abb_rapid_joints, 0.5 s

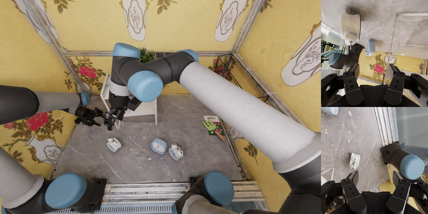R joints -147 -100 99 -87 -66 -218, 212 115 373, -26 31 -92, -90 27 34, 65. L joints -170 -72 116 -80 -147 -44, 371 298 153, -28 -90 -32, 95 -23 -19, 55. Camera -65 -63 799, 65 -2 -76, -2 -100 1
T_ROB_R: MoveAbsJ [-146.6,-99.9,99.2,-86.7,-66.4,-217.9], vmax, fine, tool0;
T_ROB_R: g_MoveTo 64.9;
T_ROB_L: MoveAbsJ [-169.7,-72.3,116.1,-80.3,-146.9,-43.6], vmax, fine, tool0;
T_ROB_L: g_MoveTo 55.4;

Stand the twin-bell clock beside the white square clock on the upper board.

T_ROB_R: g_MoveTo 64.8;
T_ROB_L: MoveAbsJ [-168.8,-72.7,120.0,-83.6,-142.8,-41.8], vmax, fine, tool0;
T_ROB_L: g_MoveTo 55.6;
